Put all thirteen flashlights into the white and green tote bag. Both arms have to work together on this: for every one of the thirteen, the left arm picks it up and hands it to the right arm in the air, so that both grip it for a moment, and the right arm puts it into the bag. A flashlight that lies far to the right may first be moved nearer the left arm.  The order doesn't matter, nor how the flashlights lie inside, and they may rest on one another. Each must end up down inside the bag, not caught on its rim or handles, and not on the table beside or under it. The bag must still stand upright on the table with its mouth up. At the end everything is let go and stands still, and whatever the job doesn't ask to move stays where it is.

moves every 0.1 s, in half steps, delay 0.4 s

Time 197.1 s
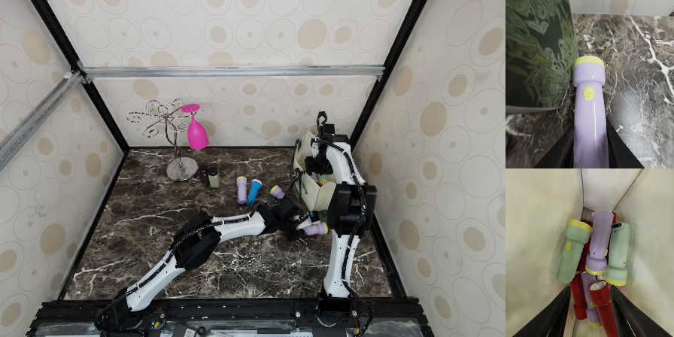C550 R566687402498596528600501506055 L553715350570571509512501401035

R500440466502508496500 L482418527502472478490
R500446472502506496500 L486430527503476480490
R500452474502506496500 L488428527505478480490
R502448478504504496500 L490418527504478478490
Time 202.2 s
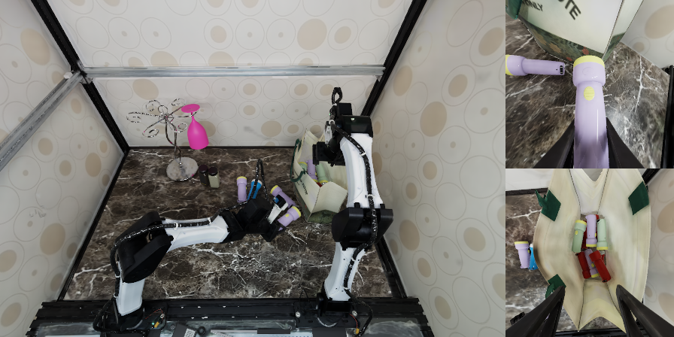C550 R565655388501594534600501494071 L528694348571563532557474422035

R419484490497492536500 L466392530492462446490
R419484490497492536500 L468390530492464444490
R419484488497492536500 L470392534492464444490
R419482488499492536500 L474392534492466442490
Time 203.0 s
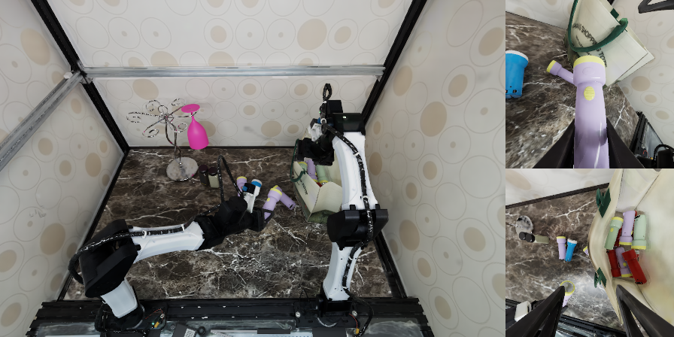C550 R546650386474591533596527501071 L516679353575543551566441453035

R419454488509494537500 L485390541494476438490
R419448486511492539500 L485392541494478436490
R419448486511492539500 L485396541494480436490
R419452488511492539500 L485398541494480436490
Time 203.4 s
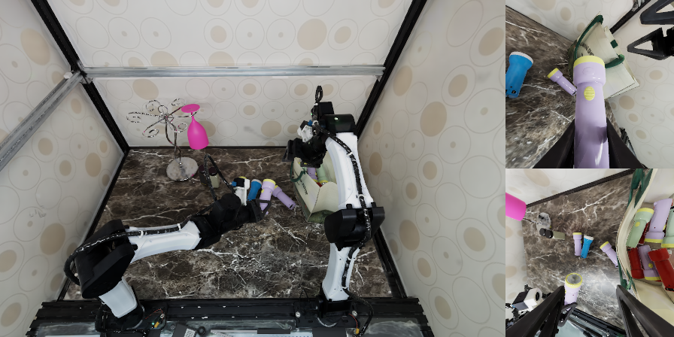C550 R535651385459587528591542503071 L514672358575532559557425468035

R419464494510494535500 L487402541492484438490
R422474499510494531500 L489408543492486438490
R430482507512496525500 L492422533497490452490
R443486510513498519500 L498432522502492466490
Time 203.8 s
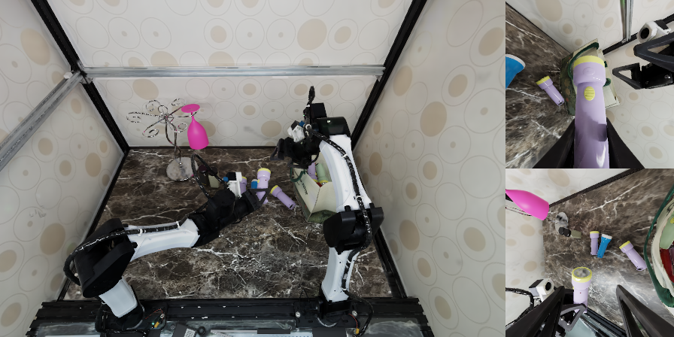C550 R524649384446580527583555505071 L512663364574518565540411479035

R455486509513500515500 L499438510506496476490
R470474506513500511500 L501444508509496481490
R478470506513500511500 L500448506509498485490
R480474503513500509500 L501450508509498487490
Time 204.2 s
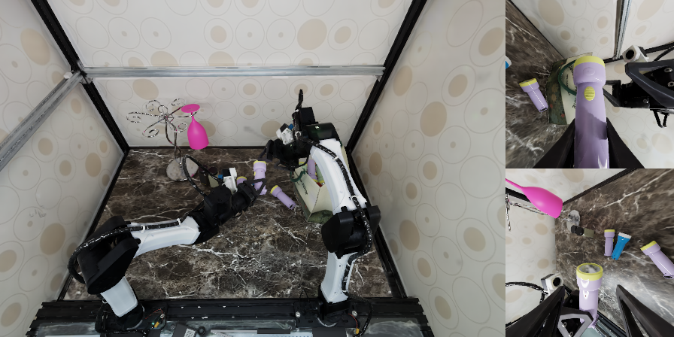C550 R513651384437574525577564506071 L511658368572508569521403489035

R480480501513498507500 L500458506509498489490
R478486500511498507500 L498470504508498493490
R480484499510498505500 L496488502
R482486501510500505500
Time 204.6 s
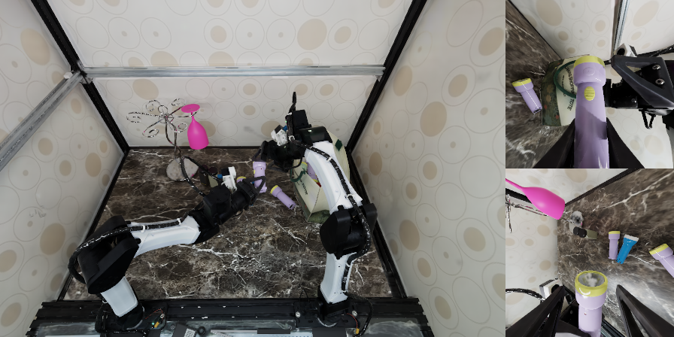C550 R509653386435572526575565506071 L511655369572504570516402489035

R484484501508500505500
R488486501508500503500
R494482500508500503500
R496482500508500503500
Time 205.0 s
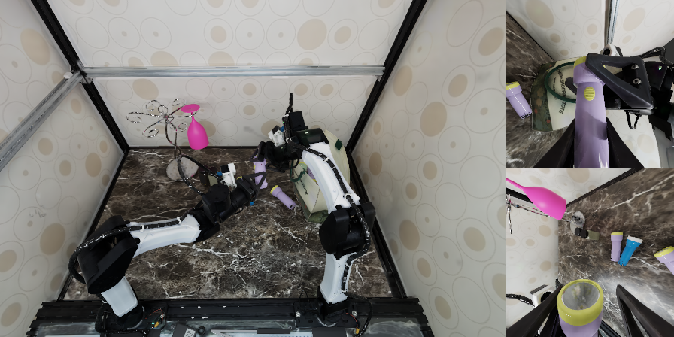C550 R506654387434571526575566507071 L511651370571499570512402486035

R496482498508500503500
R496484498508500503500
R496484498508500503500
R498482496506500504460
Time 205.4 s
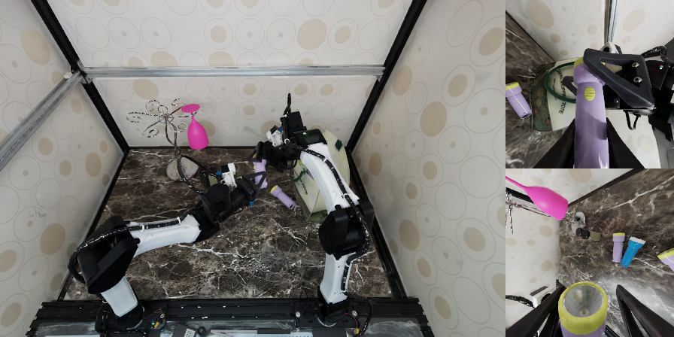C550 R505654387434570526574567508071 L511651370571499570512402486035

R498478496506500502460
R500482496506500502478
R504492500502500500487
R504494500502500500487 L498504502
R502496500500500500487 L498504502
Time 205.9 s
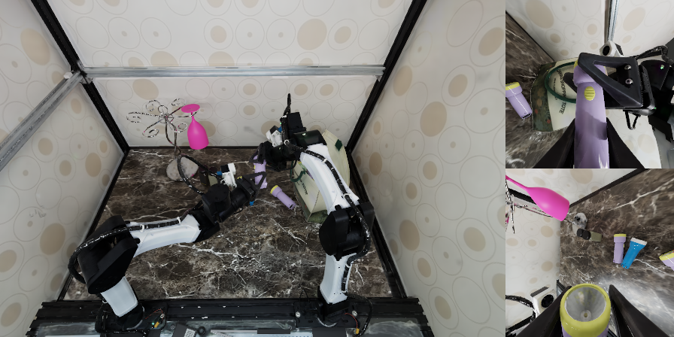C550 R504654387433569527573567509048 L511651370571499570512402485035

R502496498 L498504502
R502496498 L498504502
R502496500 L498504502
R500496498 L498504502
R500496498 L498504502
R500496498 L498504502
R500496498 L498504500
L498504502
L498506502
L496506502
L496506502
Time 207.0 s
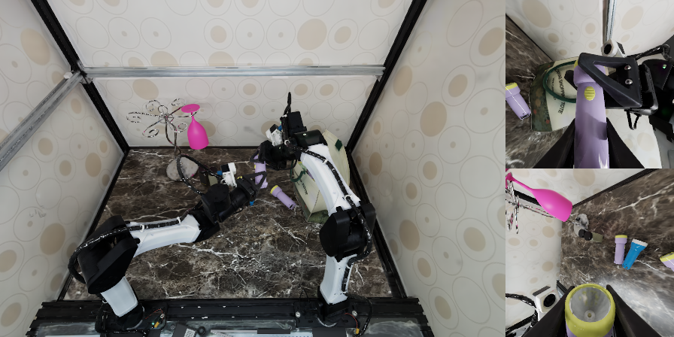C550 R504653387433569528573567510044 L511650369572498570512402484035

L496506502
L496506502
L496506502
L496506502
L498506502
L498506502
L498506502
L498506502
L498506502
L498506502
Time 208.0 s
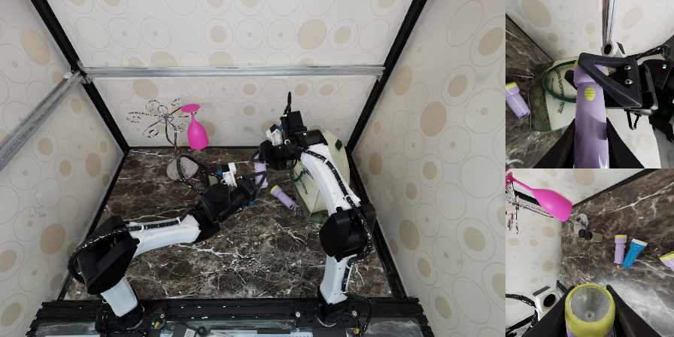C550 R505653387433569528573567510043 L511650369572498570512402484035

L498506502
L498506502
L498506502
L498506502
L498506502498500500516
L498506502498500500516
L500506500500500500513
L511496489504506498500
L511494487504508500500
L511494487504508500500
R519492507506506496490 L494496470504508500510
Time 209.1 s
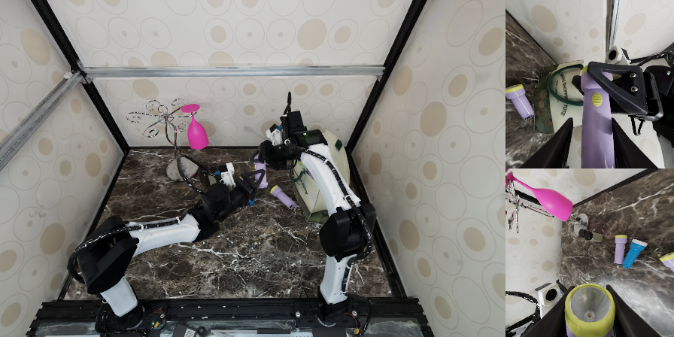C550 R504652387433569528573567511043 L510651371569500572513402487050

R539484511511510489490 L475498454504508500510
R557476518519512483490 L459506455501504512505
R576466525525518478490 L453512465500500522500
R586462528528520476490 L467522490499500536500
R584468528526520474490 L477532510497498544500
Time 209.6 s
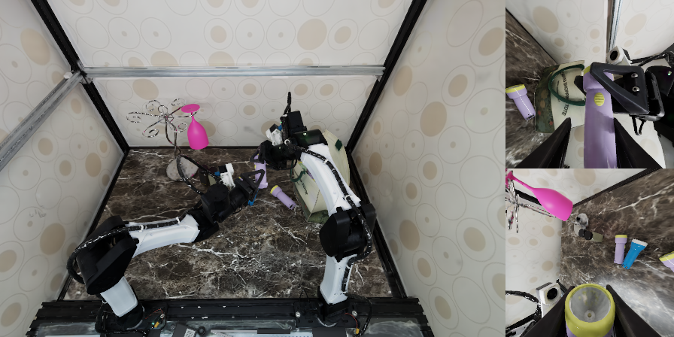C550 R505652386433569528574567511043 L508652370569501572514402488058

R580480529524518472490 L482540523495498550500
R582486530522518470490 L488534529495498550500
R584492530518518471490 L490528531497500550500
R586490530518520469490 L490534533496500552500
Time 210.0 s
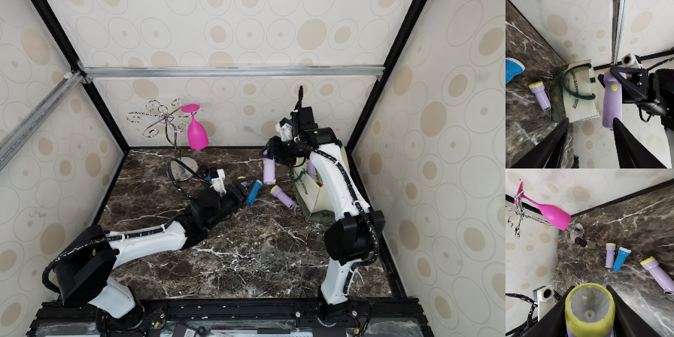C550 R514646389440569540578561513043 L501656366568510573525404490061

R588492530516520469490 L490550533494502557500
R588494528514518467490 L488560533490502559500
R590498528512518465490 L486560533490504559500
R592504528508518465490 L486554533490504557500
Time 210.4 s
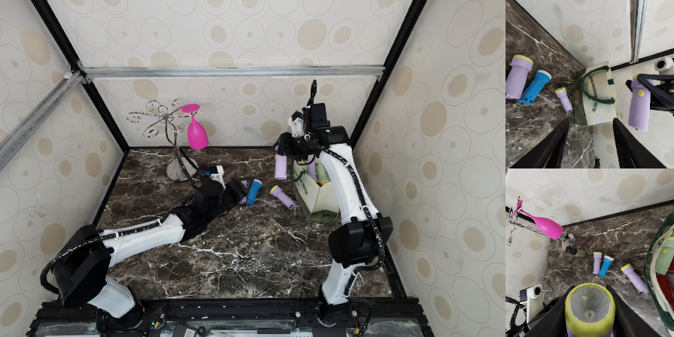C550 R524643392450570551585551513043 L498661370561528574547412495061

R590516528501518464490 L484552531490504557500
R592526530498518464490 L484550531490504555500
R591538534493518462490 L482552529488506557500
R593554536487518461490 L480554531488506557500
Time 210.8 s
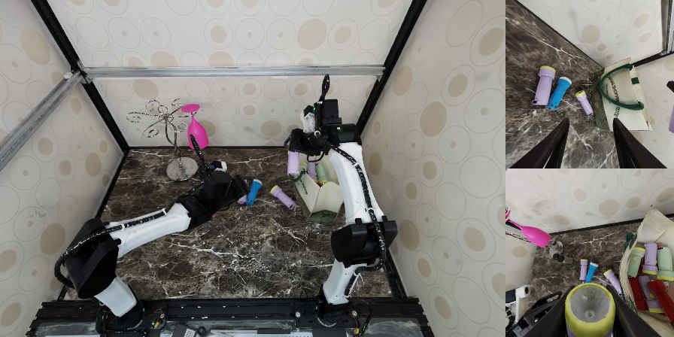C550 R536640395462571559591539511043 L496669376550547573569427500061

R587560534483518463490 L478550528488506553500
R580558531484516467490 L480546523487506547500
R570552525486514471490 L481538519489506541500
R553546518488512477490 L489524513492506529500
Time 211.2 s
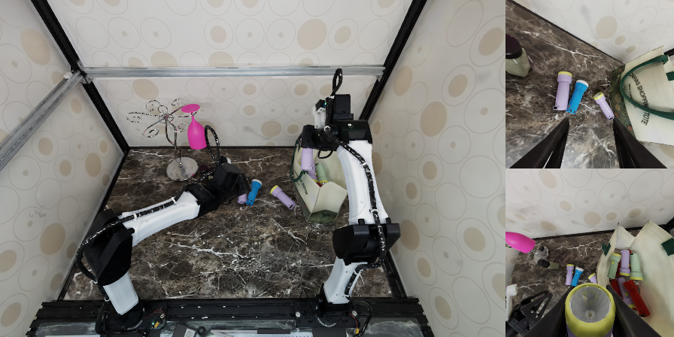C550 R547637397476573565596526506043 L494676381536562569585447503061

R545542519489510479490 L491520511494506524500
R543540519489510481490 L493516511495504520500
R544540521489510483490 L497514514495504518500
R545544519489512483490 L497516514495504518500
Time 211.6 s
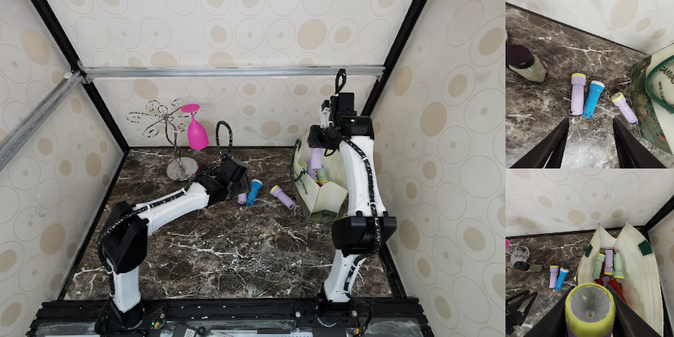C550 R556640400488577563599515501043 L491682385523573565594467504061

R543542519489512483490 L497514512497504518500
R541542519489510483490 L497514512497504516500
R542540521489510485490 L497514512497504516500
R535542518489510487490 L501510512497502512500
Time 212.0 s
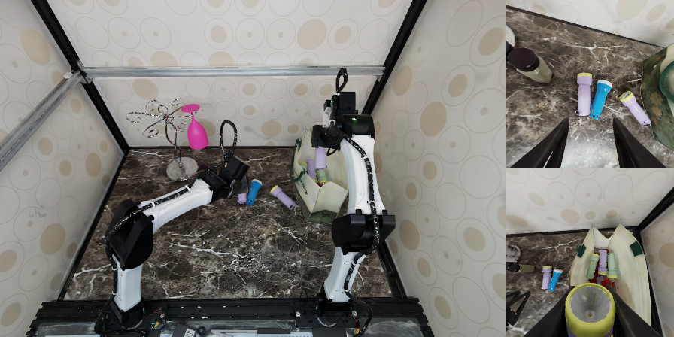C550 R559640401493578562600509499043 L489684386517576562597476504061

R529540516491510489490 L503506510499502508500
R525538514491508491490 L503504508
R523538514491508491490 L502502506
R521538515491508491490 L505502508
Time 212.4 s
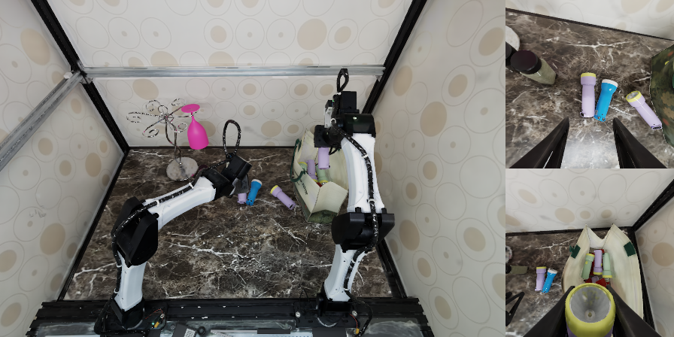C550 R562641402497579562600505498043 L488686387512579561598482503061

R521538515491508493490 L505502508
R519536513491506493490 L504502506
R513530511494504496490 L502502504
R509516507
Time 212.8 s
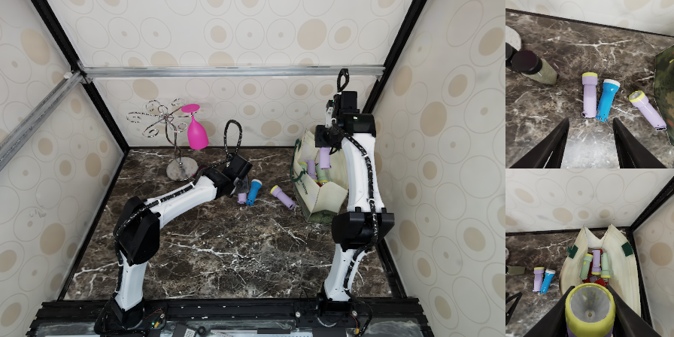C550 R563641402499579561600504497043 L488687387511579560599484503061

R502502506
R500494504
R498494502
R498496500
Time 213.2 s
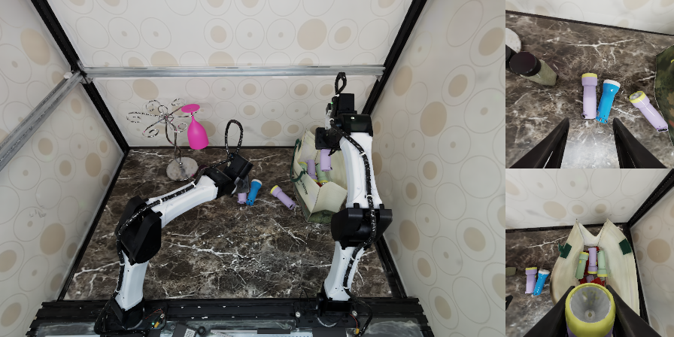C550 R566646403503582558600501494043 L488687388510579560599485502061

hold
hold
R498496498
R498496498
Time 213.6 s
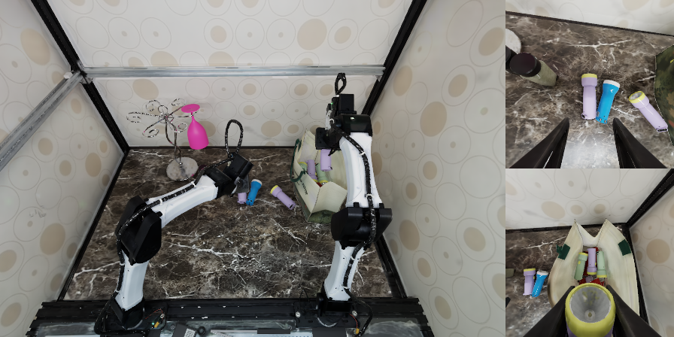C550 R566646404503581558600501494043 L489687388510579560599485502061

R498496498
R498496498
R498496498
R500496498
R500496498
R500496498
R500496498
R500496498
R500496498
R496520500494498502490 L501518516
R494544500490496507490 L502536532
R490570503485492509490 L505554546
R488590503481490511490 L508558554502500498500
R486586505485488513490 L514554555
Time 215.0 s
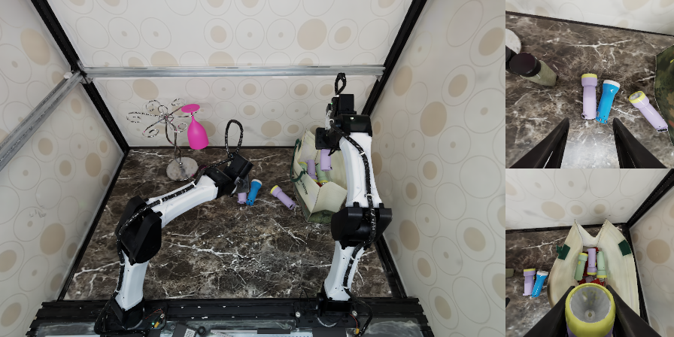C550 R566647404503581558600501494043 L489687388510579560599485502061

R485586509487488515490 L520546555506502494500
R484588505487488515490 L524542556506504494500
R486586503487488517490 L524544554506504494500
R486590501485486517490 L524548552504504494500
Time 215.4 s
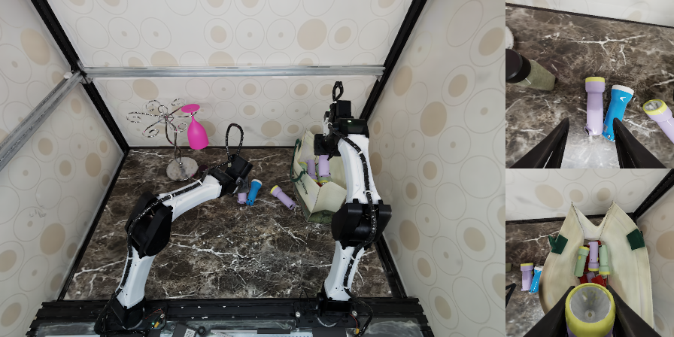C550 R566656403499586551600504495043 L487697395506581559599489505061

R488592499485486517490 L521550549502504494500
R484598497483486517490 L521540543502506494500
R480604495481486517490 L520532535504506494500
R476606496481486517490 L517514521504506494500
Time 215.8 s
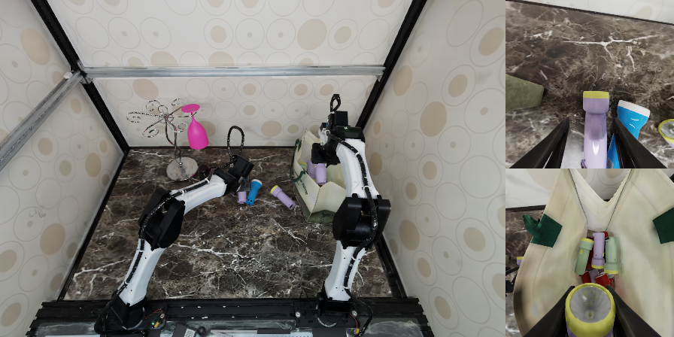C550 R565668402492589544600510499043 L488707403506580560599489506061

R474604496481486519490 L517500511504506494500
R472602494483486519490 L516492505502506494500
R470598494483486519490 L516494503502504494500
R471586492485488517490 L514494503502504494500
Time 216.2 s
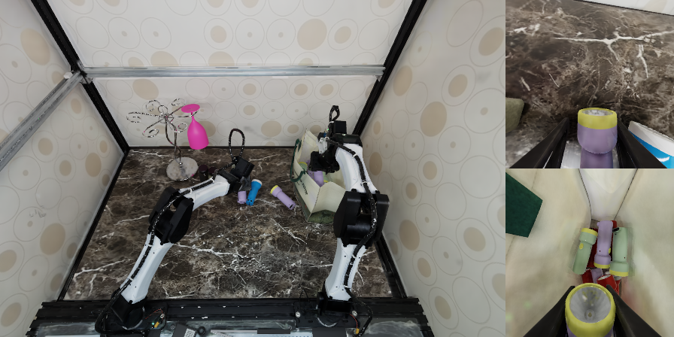C550 R564680401484592537599516502043 L489715409505580560599489506061

R473574492485490515490 L512496501500504494500
R479552491489492513490 L512498501500504496500
R483536489491494511490 L508498501
R485528489493496509490 L504500502
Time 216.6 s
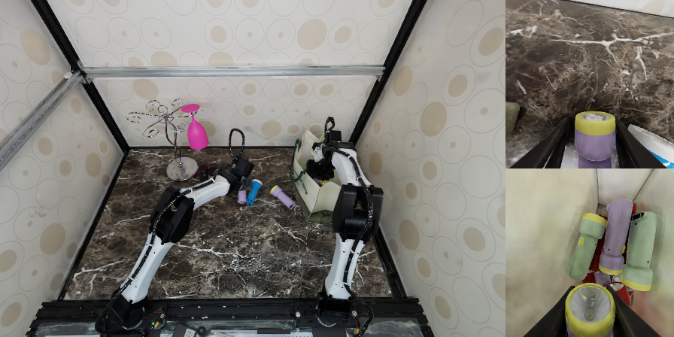C550 R561693401476593529597523506043 L490715410506579560599488506061

R487526487492496507490
R489526487490496507490
R489526485490496507490
R491524487490498507490
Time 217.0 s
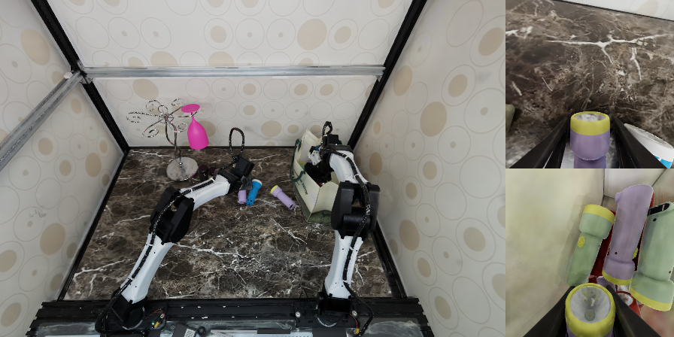C550 R560698401473592527596526507043 L491714410509579560599486504061

R493520486492498505490
R497514490494500502490
R499508492
R502504496498500498514 L500500500500500500469
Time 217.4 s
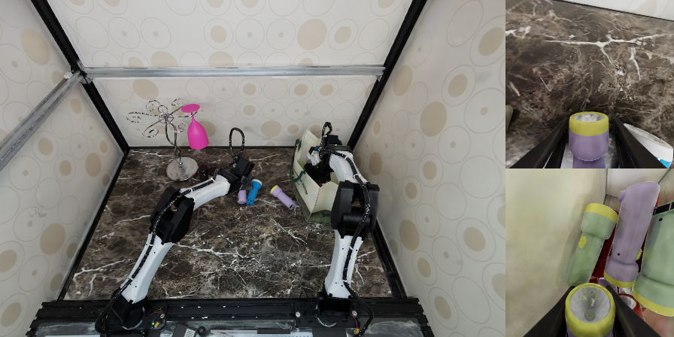C550 R559699401471592526596528508043 L491714410509579560599485504061

R502504496498500498511 L500500498500500500469
R502502496498500498508 L500500500500500500484
R506504498 L498500500500500500486
R506504498 L500500498500500500486
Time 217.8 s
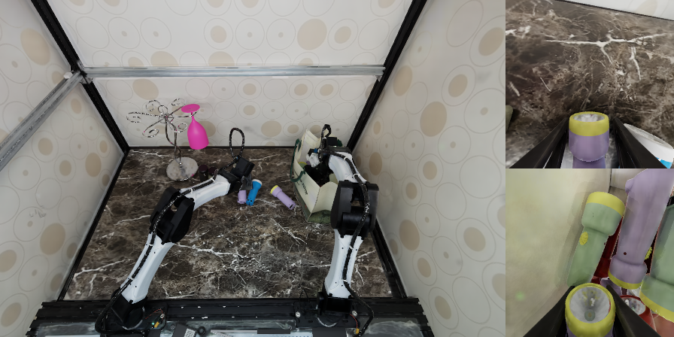C550 R558701400469592524595530508044 L491715410509579560599486504053

R506504500 L500500498500500500486
R506504500 L497472488
R504502500 L494444478
L494440476
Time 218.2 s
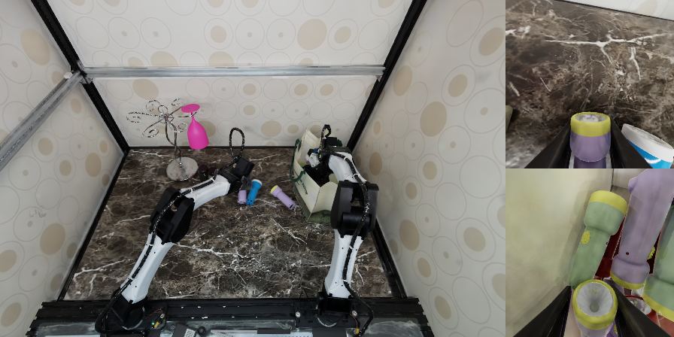C550 R558700400468592524595531509054 L491715410509579560599486504044

R512474497502504494500 L498402466501500490490
R520448495503506488500 L503360460506500477490
R529408488505510482500 L517342459511500461490
R528410492507510483500 L522362474514500465490
R529382486511512481500 L533376480515502457490
R523370478513512483500 L535404482513502457490
R518356475517512483500 L532416474509502455490
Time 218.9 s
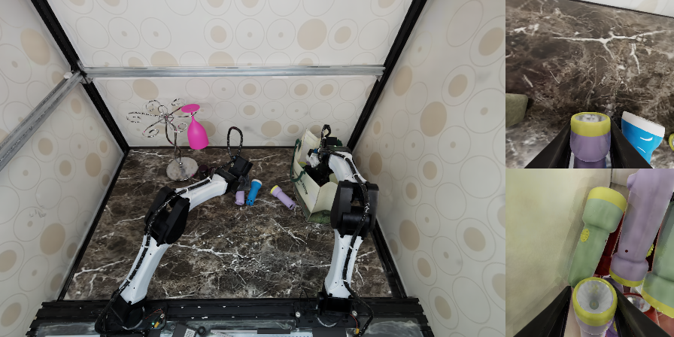C550 R559700399470593522595529508054 L489709406511581558599484504044

R512360475519512487500 L535406482511502455490
R508354467519514485500 L539382485516502447490
R505350464517514483500 L543366485518504439490
R499340460517514481500 L543360481520504434490
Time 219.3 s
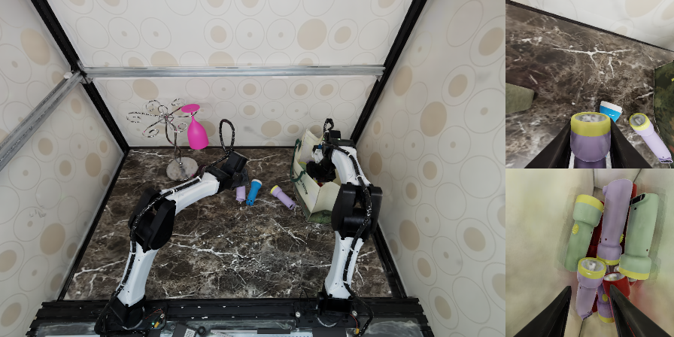C550 R564690396482596522598518504054 L491698402523576561595469503044

R493332456519516481500 L545356481519506432490
R491374461515512487500 L537378487516504447490
R494418464510510493500 L528400494513504463490
R496458472504508500500 L518420497512502475490
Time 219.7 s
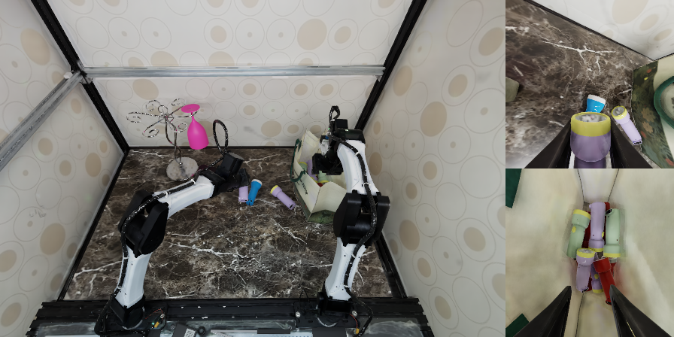C550 R567674393493596527600507499054 L494691399537570561588452502044

R497468484506506502500 L512432495511502481490
R494464494510504503500 L510436495511500483490
R492462499512502503500 L508436495509500485490
R492464499512502503500 L506440496509500487490
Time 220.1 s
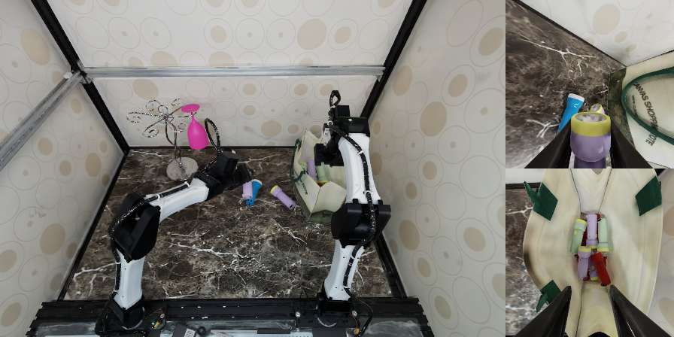C550 R567659389502595531600499496054 L498683398550559563577436499044

R492470499510500503500 L502454500507500491490
R492478499508500503500 L502478500504500496490
R494488500
R496498502 L500512500
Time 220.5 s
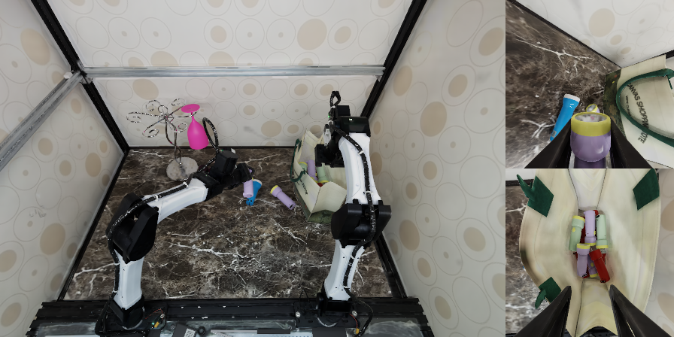C550 R567658388503595530600499494054 L499679397552556564574433498044

R498504504 L500514500
R498504504 L500512500
R498504504 L500512500
R498504504 L500512500
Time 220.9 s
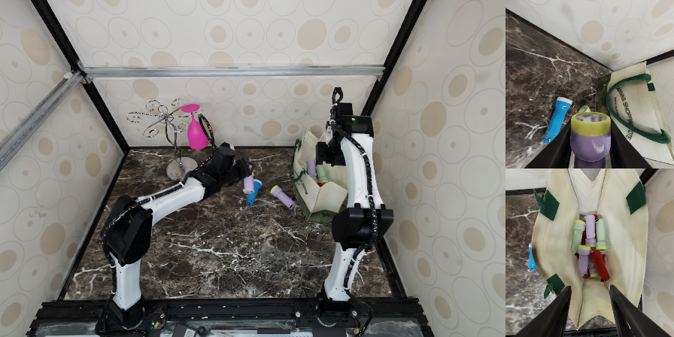C550 R566655388503594534600499493054 L499673397554551566571430496044

R498504504 L500512500
R500504502 L500512500
R500506502 L500510500
R500506500 L500510500
R500506500 L500510500
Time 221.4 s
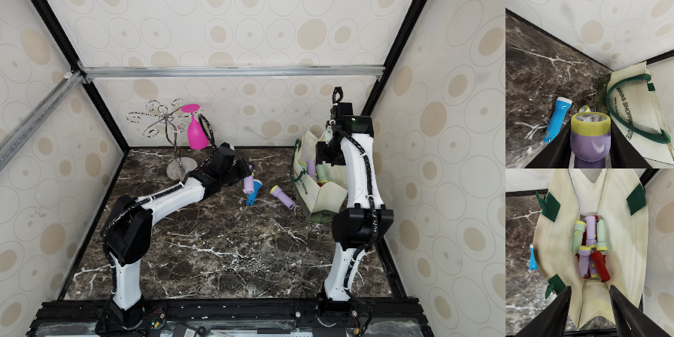C550 R566654388502594535600500493054 L499673397554551566571430496044

R500506500 L500508502
L500506502
L500506502
L500504502
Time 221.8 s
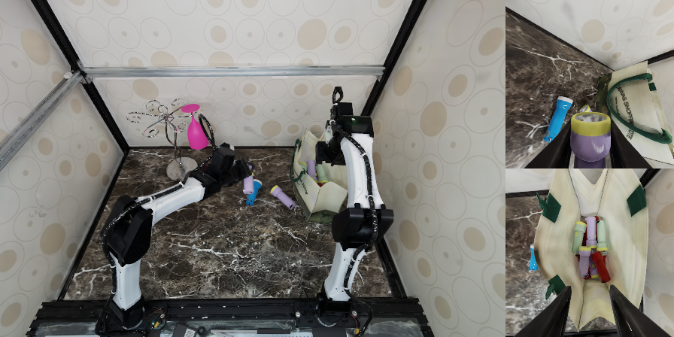C550 R566655388502594535600500493054 L499674397554552566572430496044

hold
hold
hold
hold
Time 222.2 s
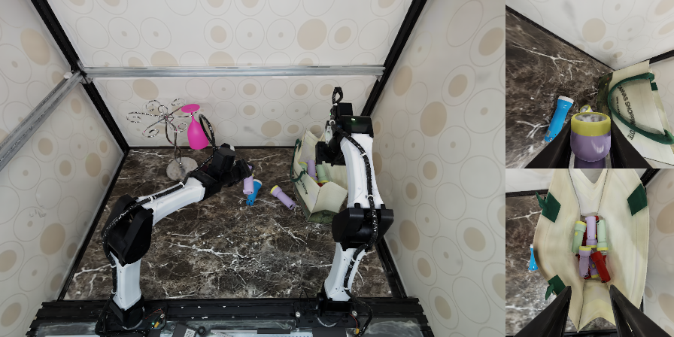C550 R566655388502594535600500493054 L499675397554553566572431497044

R477498490499496508508 L506484496503502490490
R454494477497494518508 L511472491505504482490
R432488467498492528505 L515460487506504474490
R421476457500492534500 L517450483506504468490
R416466452502494536500 L517434481507504461490
R416464452503494538500 L517416479509506457490
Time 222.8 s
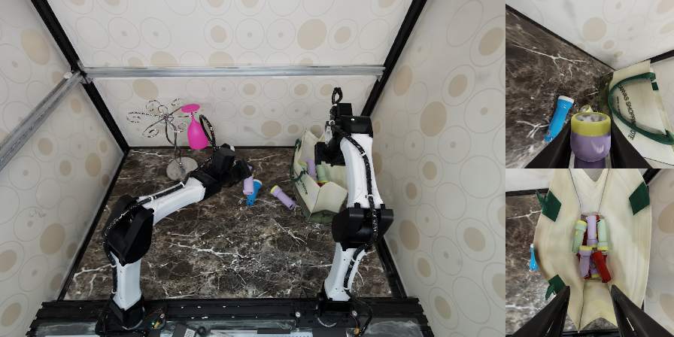C550 R565656388501594534600502494059 L499675397554553565571430497044

R415468456503494540500 L519400479513506455490
R415472460503494540500 L518392477515506455490
R415472462503494540500 L518392477515506455490
R415468464505494540500 L518398475513508455490
